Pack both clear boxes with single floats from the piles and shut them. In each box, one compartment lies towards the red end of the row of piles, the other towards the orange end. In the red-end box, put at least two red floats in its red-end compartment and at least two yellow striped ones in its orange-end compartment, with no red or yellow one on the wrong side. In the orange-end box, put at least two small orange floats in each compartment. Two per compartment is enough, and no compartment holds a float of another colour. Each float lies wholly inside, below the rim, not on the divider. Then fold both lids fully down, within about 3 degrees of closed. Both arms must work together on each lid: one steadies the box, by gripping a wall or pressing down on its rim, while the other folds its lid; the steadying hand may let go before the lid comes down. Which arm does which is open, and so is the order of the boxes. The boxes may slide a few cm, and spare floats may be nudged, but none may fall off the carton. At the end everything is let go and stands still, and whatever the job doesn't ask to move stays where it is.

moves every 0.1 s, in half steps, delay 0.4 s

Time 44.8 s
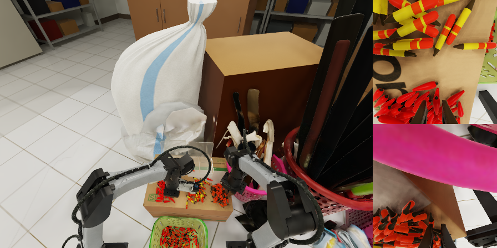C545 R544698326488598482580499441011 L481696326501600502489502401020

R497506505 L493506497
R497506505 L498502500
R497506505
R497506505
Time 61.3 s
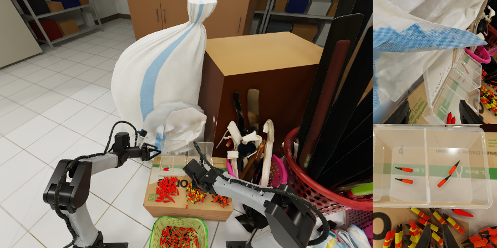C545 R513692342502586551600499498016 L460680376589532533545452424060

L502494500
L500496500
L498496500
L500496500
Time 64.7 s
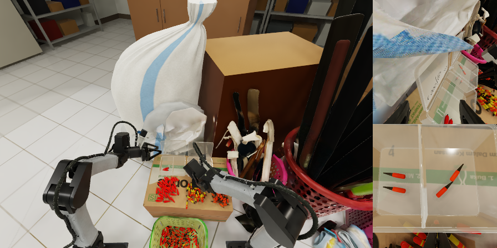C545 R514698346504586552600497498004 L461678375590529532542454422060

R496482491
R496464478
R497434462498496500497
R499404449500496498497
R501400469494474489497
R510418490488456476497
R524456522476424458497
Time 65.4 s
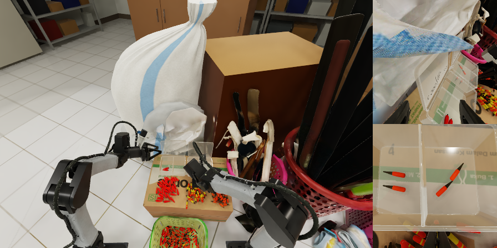C545 R514697345504586550600497498004 L461678375590529532542454422060

R532482541468398445497
R528498554461374442497
R520502555457358443497
R515498548459356455497
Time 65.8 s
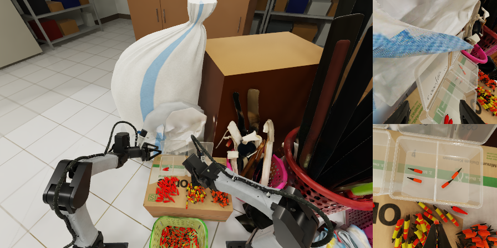C545 R513684343500587548599494512004 L461678375590529532542454422060

R511496541463360462497
R509504519469388473497
R507510505474412480497
R501510486479444487497
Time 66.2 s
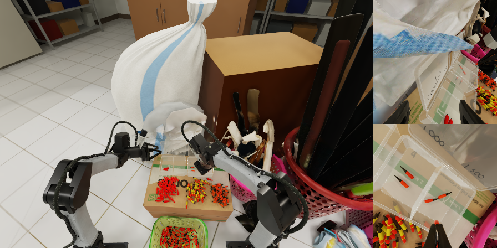C545 R518683355502595532576478561004 L461678375590529532542454422060

R499502482486466492497
R497494484491482497497
R498492486496490499497
R498492490496494499497
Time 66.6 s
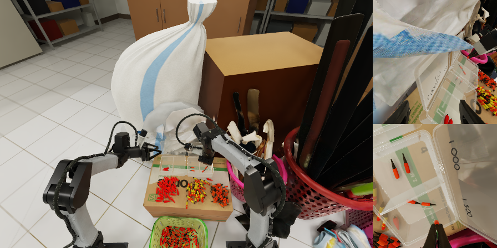C545 R520685362501598520533481592004 L461678375590529532542454422060

R498492490
R499492492
R497496492
R499500494
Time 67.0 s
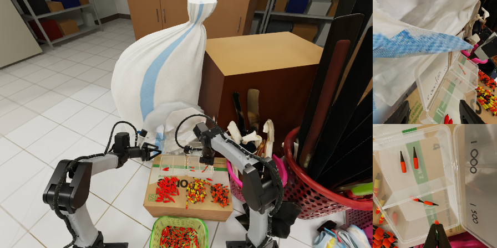C545 R520685361501599517523483596004 L461678375590529532542454422060

hold
hold
hold
hold
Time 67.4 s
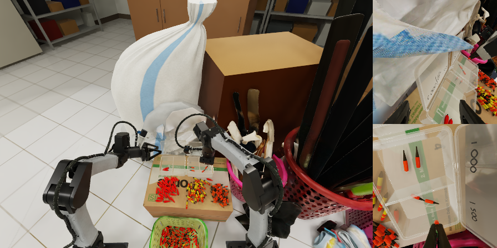C545 R520684361501599516522484596004 L461678375590529532542454422060

R499510504
R499522506
R497546509
R500568510
R499576508
R500566510
R498540511
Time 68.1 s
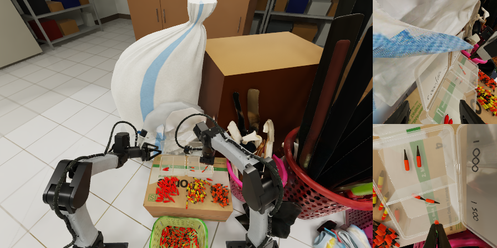C545 R520685361501599516522484596004 L461678375590529532542454422060

R499522508
R501516504
R504516499
R504496491498500500514
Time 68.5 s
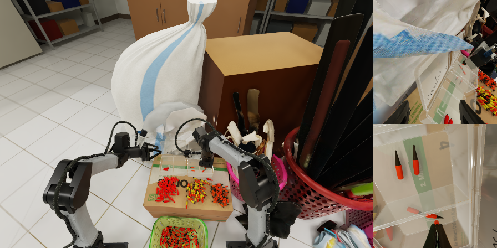C545 R520693361502599514522486597004 L461678375590529532542454422060

R506476487498500498511
R508438456492516501509
R512400429489534504500
R513400394483560507500
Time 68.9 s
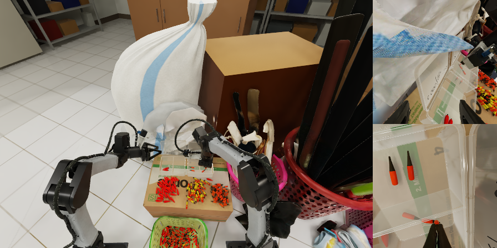C545 R519694363500599516522484596004 L461678375590529532542454422060

R515414367479578508500
R515486371476578504500
R518554385472574501500
R515584426479554498500
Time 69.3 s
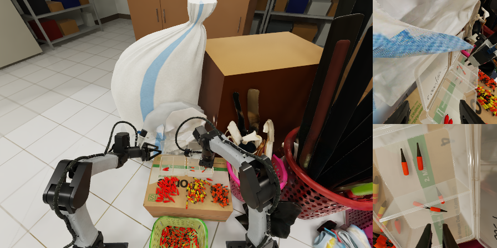C545 R521689358502599511530489595015 L461678375590529532542454422060

R504576467492534499500
R492536499505518505500
R488514510507510505500
R491502506505506503500
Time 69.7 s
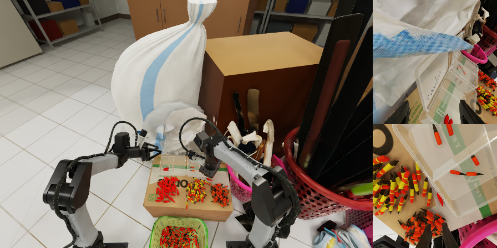C545 R523686340503600499559499581015 L461678375590529532542454422060

R496500501
hold
hold
hold
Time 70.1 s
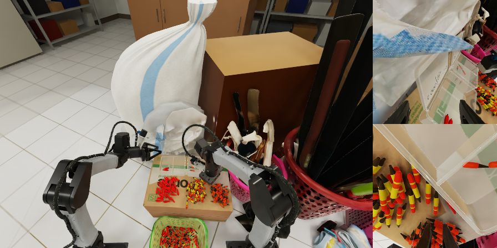C545 R523693338502600497567501574015 L461678375590529532542454422060

hold
hold
hold
hold
